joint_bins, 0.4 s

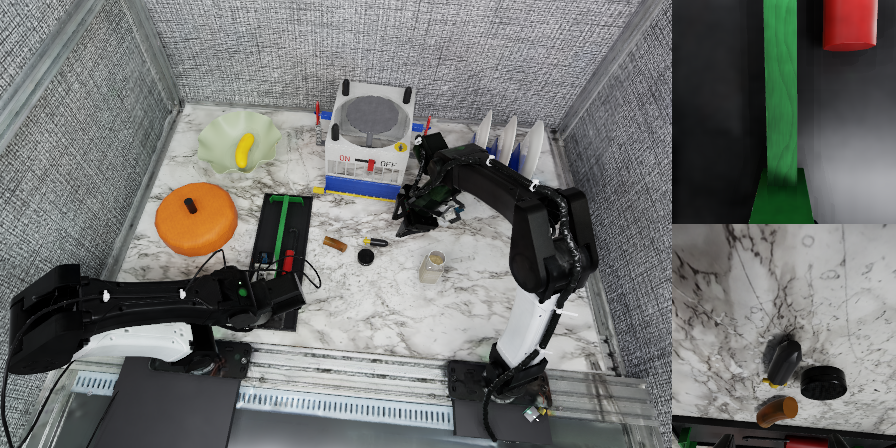R joints 24 110 81 -55 -24 102, 320 -94 86, -7 41 -91, -98 -20 -2, 43. L joints -64 60 24 -47 -16 -64, 109 188 32, 31 1 -95, 0 -100 -1, 20. Camera -161 22 871, 51 3 -86, 9 -100 1

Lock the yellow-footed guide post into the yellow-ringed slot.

129 130 125 133 128 131 117 128 128 128 128 128 128 0
